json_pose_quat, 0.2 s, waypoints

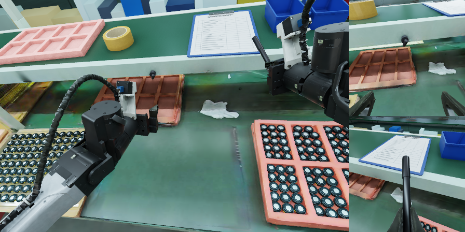R 418 -138 403, 90 29 -33, 32 -95 3, 12. L 361 210 319, 95 -5 -29, -8 -99 -7, 93. Camera -1 5 708, 63 19 -75, 12 -98 -15
{"right": {"position": [0.418, -0.138, 0.403], "rotation": [0.080, -0.804, -0.142, -0.572], "gripper": 0.012}, "left": {"position": [0.361, 0.210, 0.319], "rotation": [0.004, -0.803, 0.050, -0.594], "gripper": 0.093}}

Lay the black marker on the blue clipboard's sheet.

{"right": {"position": [0.459, -0.128, 0.443], "rotation": [0.075, -0.776, -0.098, -0.619], "gripper": 0.010}, "left": {"position": [0.355, 0.211, 0.349], "rotation": [-0.021, -0.772, 0.034, -0.635]}}
